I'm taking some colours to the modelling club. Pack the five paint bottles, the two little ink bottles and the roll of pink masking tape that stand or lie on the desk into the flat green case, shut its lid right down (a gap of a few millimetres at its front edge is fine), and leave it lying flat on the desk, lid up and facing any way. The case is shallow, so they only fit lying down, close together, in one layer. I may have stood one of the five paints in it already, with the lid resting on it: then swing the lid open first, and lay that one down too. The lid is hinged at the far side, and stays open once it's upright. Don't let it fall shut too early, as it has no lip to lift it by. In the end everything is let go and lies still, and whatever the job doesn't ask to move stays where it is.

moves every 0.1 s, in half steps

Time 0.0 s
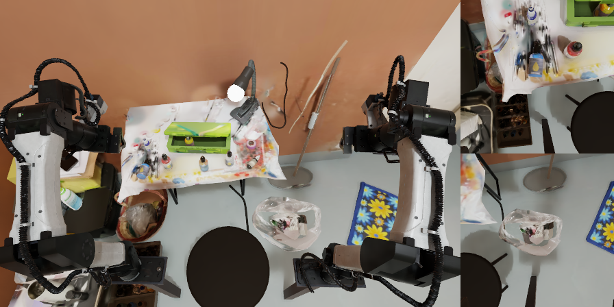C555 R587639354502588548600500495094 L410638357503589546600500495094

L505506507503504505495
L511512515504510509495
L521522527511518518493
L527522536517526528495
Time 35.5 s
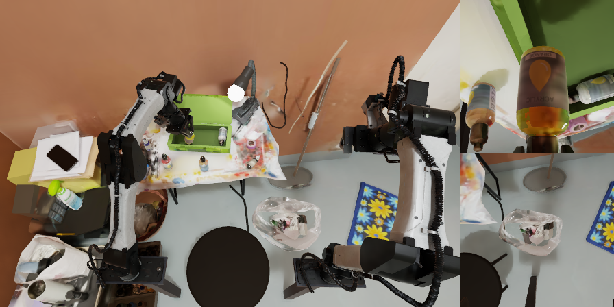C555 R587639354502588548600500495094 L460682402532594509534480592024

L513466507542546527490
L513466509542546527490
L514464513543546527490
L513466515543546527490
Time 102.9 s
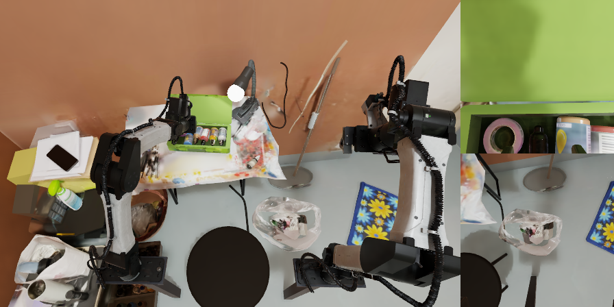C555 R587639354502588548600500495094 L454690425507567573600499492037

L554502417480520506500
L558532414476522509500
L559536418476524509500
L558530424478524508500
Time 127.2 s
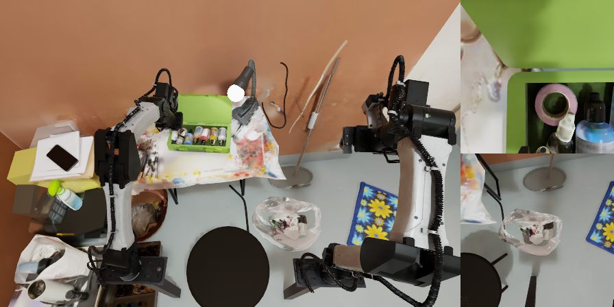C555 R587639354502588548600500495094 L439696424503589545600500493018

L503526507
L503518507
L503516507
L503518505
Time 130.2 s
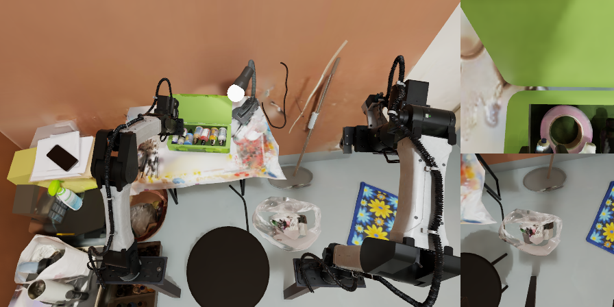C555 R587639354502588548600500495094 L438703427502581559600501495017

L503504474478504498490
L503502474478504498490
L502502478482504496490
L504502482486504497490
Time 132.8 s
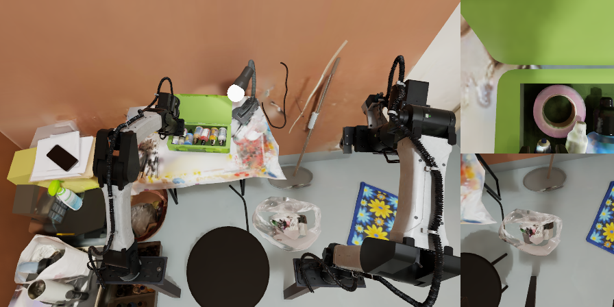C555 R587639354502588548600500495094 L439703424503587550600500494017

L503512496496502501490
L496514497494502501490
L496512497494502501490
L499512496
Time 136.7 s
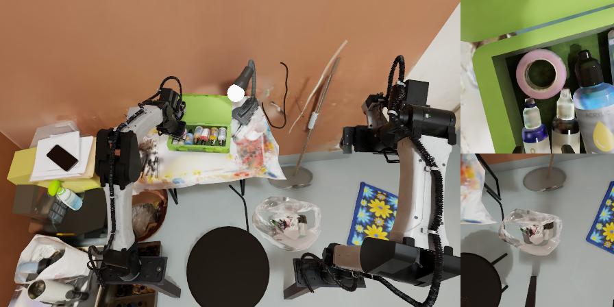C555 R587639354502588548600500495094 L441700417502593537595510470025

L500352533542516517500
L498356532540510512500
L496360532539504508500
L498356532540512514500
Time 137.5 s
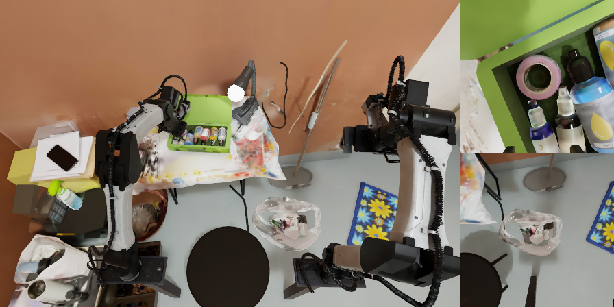C555 R587639354502588548600500495094 L441697418500592540588519456035

L500352533541508510500
L498358532540502506500
L499352535542512513500
L498354532541512510511
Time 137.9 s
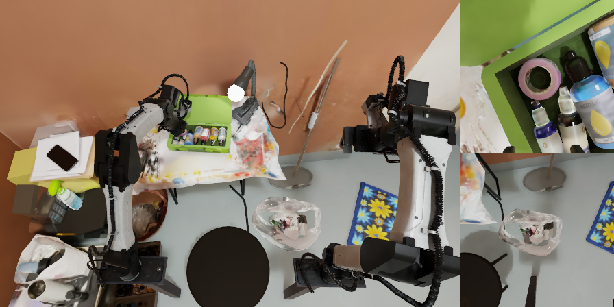C555 R587639354502588548600500495094 L442695418499591541584523451036

L498356532541508508511
L498358532540502504506
L498360532540500504500
L499352535543512511500
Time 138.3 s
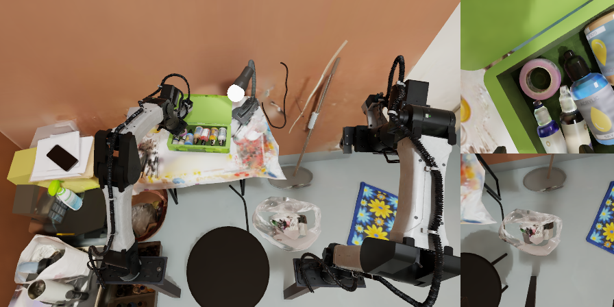C555 R587639354502588548600500495094 L441694418499591542581526447047

L499352535543510511500
L502360531540508506500
L502368531538516512500
L504374531539526518511
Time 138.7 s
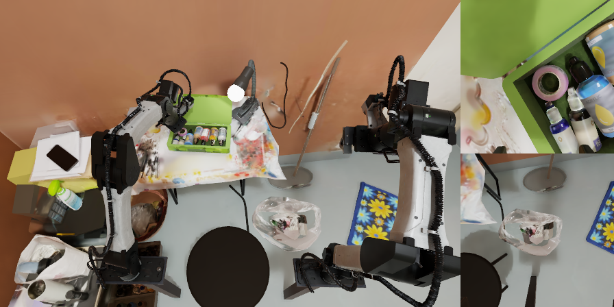C555 R587639354502588548600500495094 L442688420498588547575533442049

L505370534540534524511
L509366538543538527517
L510364541545540528512
L509368545545542528517
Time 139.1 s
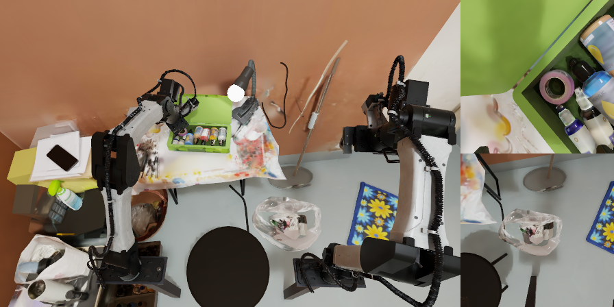C555 R587639354502588548600500495094 L443686422498586551557543430071

L510372549545542530511
L512380553545544530517
L513384558545544530511
L516400564545544530508
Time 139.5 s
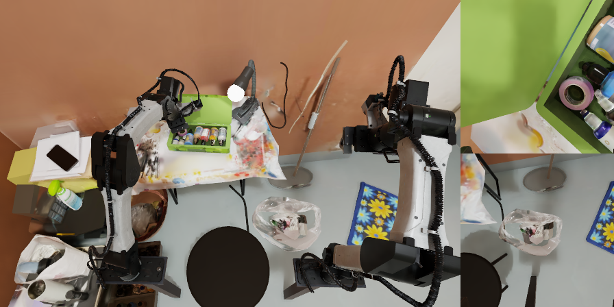C555 R587639354502588548600500495094 L444683425499582557536553423090

L517414569543544529500
L517430569540538524500
L517444565535532519500
L515456558529524516500
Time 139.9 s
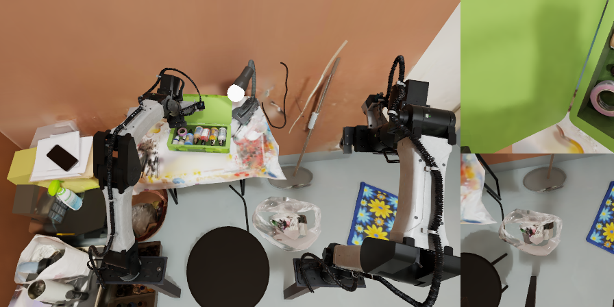C555 R587639354502588548600500495094 L446681432501577564510564424092

L514458552526520511500
L511448545525514505500
L512444543526512503500
L512442543526510501500
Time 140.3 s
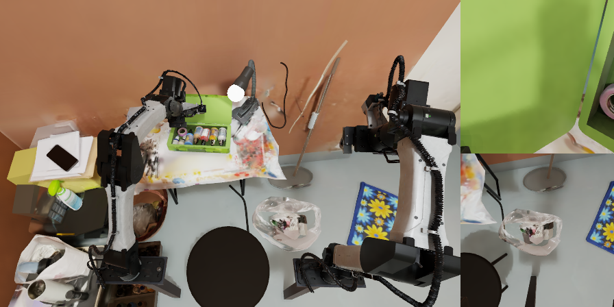C555 R587639354502588548600500495094 L446683435501576565500565424092

L512448543524510501500
L512452541524510501500
L511452537523508498500
L509450535523506497500
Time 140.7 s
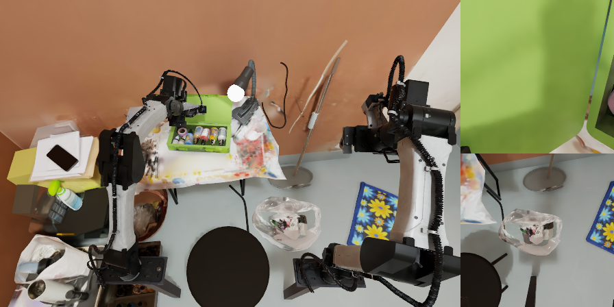C555 R587639354502588548600500495094 L447683436501575566495566425092

L509450535522504494500
L510448533522504494500
L510448533522502492500
L510448533522502492500
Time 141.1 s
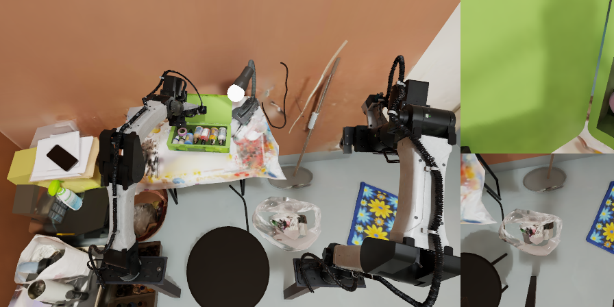C555 R587639354502588548600500495094 L447683436502575566494566425092

L510448531522502492500
L509452528520502494500
L505458524517500495500
L503468517513500497500
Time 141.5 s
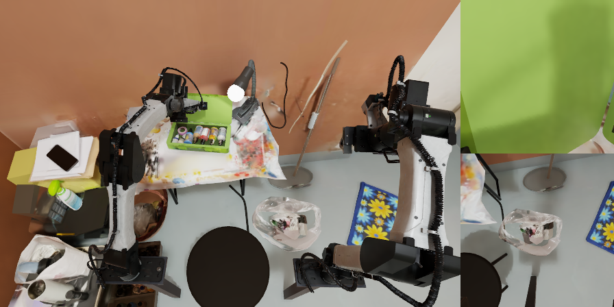C555 R587639354502588548600500495094 L449678440505569572495573431092

L501484506506498499500
L497502493
L494510489494498501500
L492510488493498503500
L495510487493498503500
L497510487493500503500
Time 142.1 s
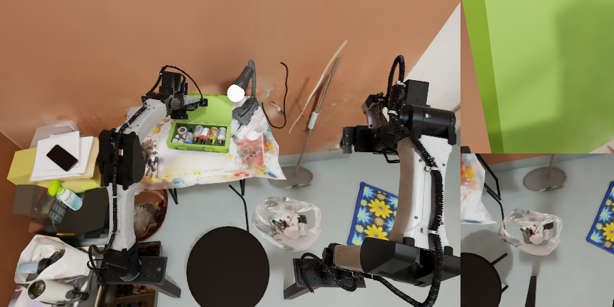C555 R587639354502588548600500495094 L449676442506566575496575434092

L494510489493498503500
L494508489
L496506491
L497502495
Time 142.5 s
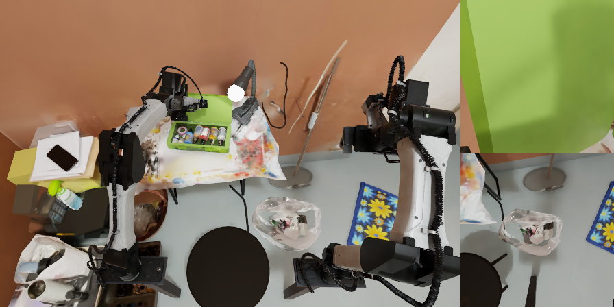C555 R587639354502588548600500495094 L449677441505568573495573432092

L496500497
hold
hold
hold
L500496510500502500493
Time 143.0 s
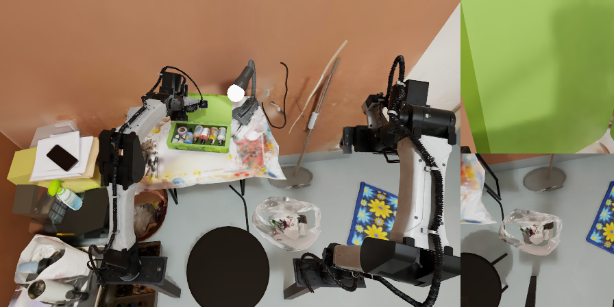C555 R587639354502588548600500495094 L449677440505569573495573432091

L500496520500506500493
L503504535502506498486
L505518548502506498486
L504550550498506500493
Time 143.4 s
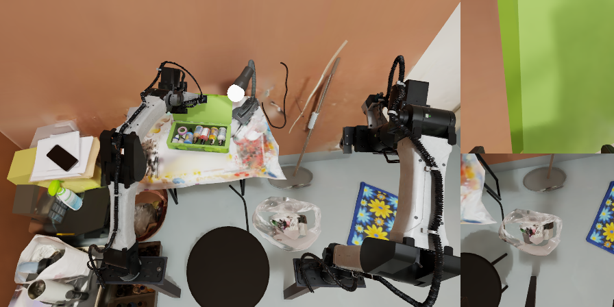C555 R587639354502588548600500495094 L449674445505566575495575434074

L505570546494506501500
L505560527494506501500
L506538511496506499500
L505516495
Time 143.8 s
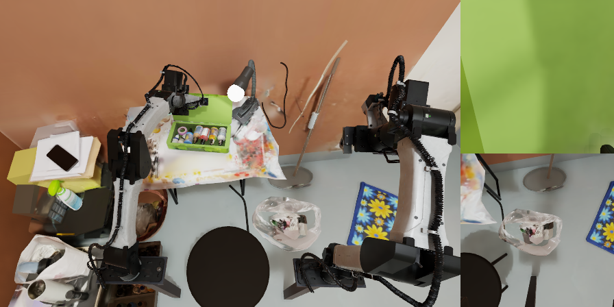C555 R587639354502588548600500495094 L449681448505568573494573432073

L503508484503504496500
L503500474505504497493
L503480464507504497493
L502480458505504497486
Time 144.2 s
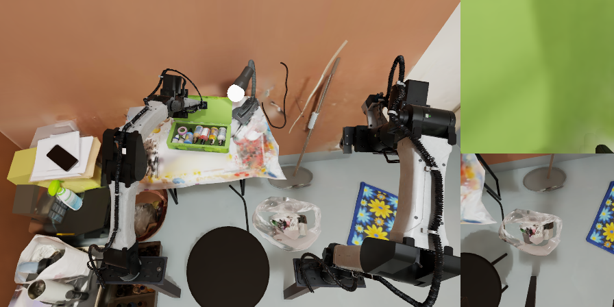C555 R587639354502588548600500495094 L448681443505567574494574433065

L500482457505504497488
L499486453505504497486
L500488449505502497487
L501492445507502497486
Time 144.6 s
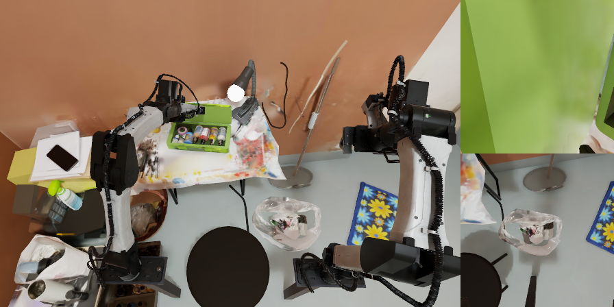C555 R587639354502588548600500495094 L446680434505567574493574433044

L503492445509502496488
L506488448519502496488
L510478453528502493493
L510476459538502491493
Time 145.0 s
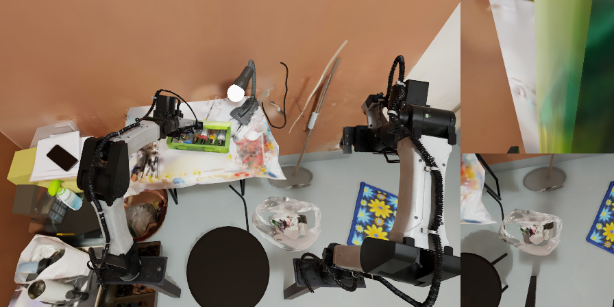C555 R587639354502588548600500495094 L445687421506569573492573432030

L511474467547502491495
L509476477551500490495
L509474484555500491500
L509472494557500491500
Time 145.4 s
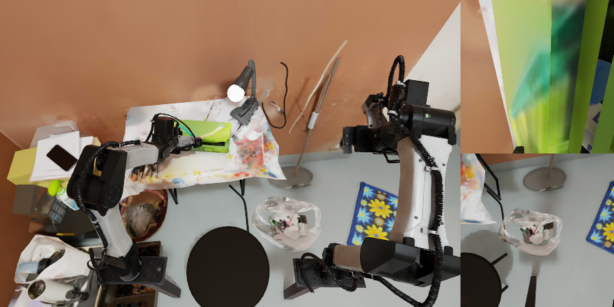C555 R587639354502588548600500495094 L444696410507561579493580440024

L509470498557500491500
L509466506555500491500
L510470510553500492500
L511480515548500493500
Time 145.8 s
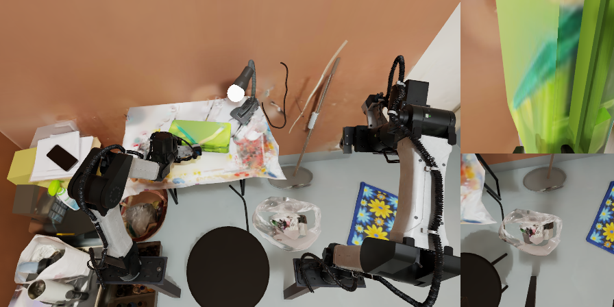C555 R587639354502588548600500495094 L444698407509546588496589454024

L509498514540500496500
L509502514533500497500
L509498514529500496500
L508496500521500498506
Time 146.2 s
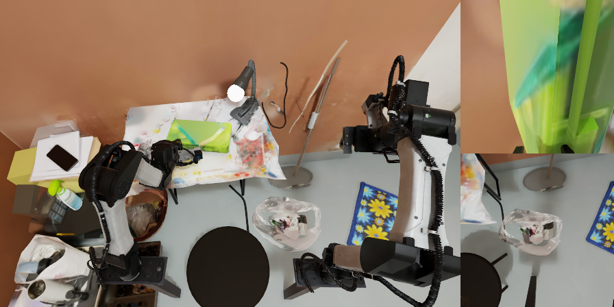C555 R587639354502588548600500495094 L444701407509537592497593463024

L505496487515500499506
L504492470510502500500
L501486464510500500500
L501452464506500499512
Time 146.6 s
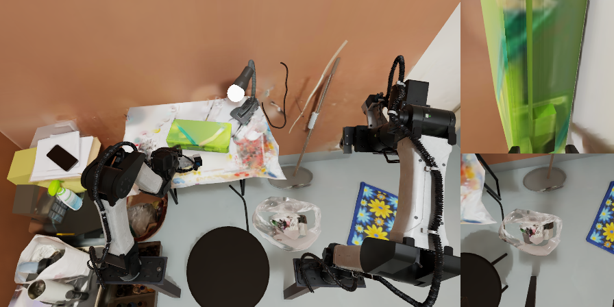C555 R587639354502588548600500495094 L443705401509539592496592462032

L502412468506500499512
L502374470502500498519
L501378464492500500513
L497402453477500503513
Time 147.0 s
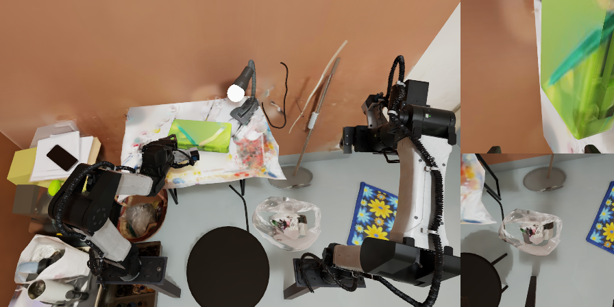C555 R587639354502588548600500495094 L444684396510534593497594466055

L496416448467498503506
L499450465471498502500
L500484478477498502500
L500520488481498502500
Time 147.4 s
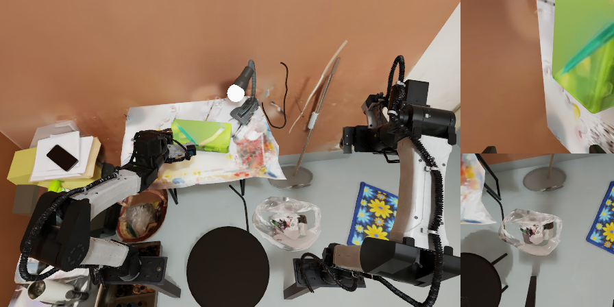C555 R587639354502588548600500495094 L443672391510541591496591459059

L501524494485498501500
L504504503
L507494507
L506490511
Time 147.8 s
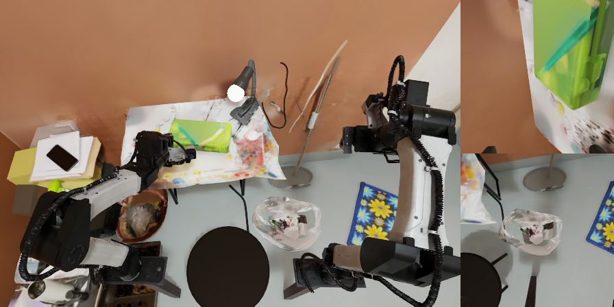C555 R587639354502588548600500495094 L443677389509548587494588452059

L504488511
L502494509
L501498504
hold
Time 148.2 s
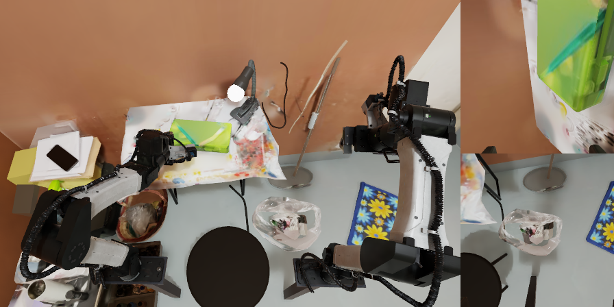C555 R587639354502588548600500495094 L443676390509548587495588452059

L502496502
L502496502
L502496502
L502496502
L502496502
L502494502
L502494502
L500494502
L500496502
hold
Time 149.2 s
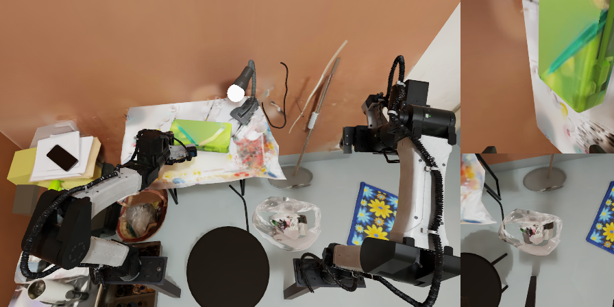C555 R587639354502588548600500495094 L443676390509547588496588453059

hold
hold
hold
hold
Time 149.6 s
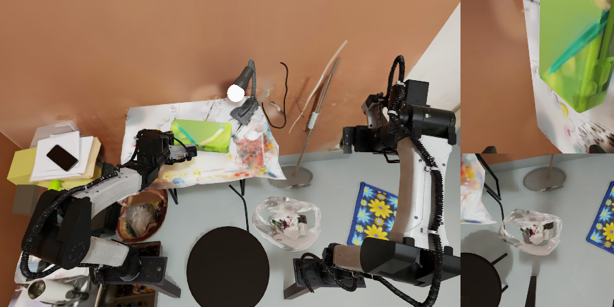C555 R587639354502588548600500495094 L443675390509547588496588453059

done
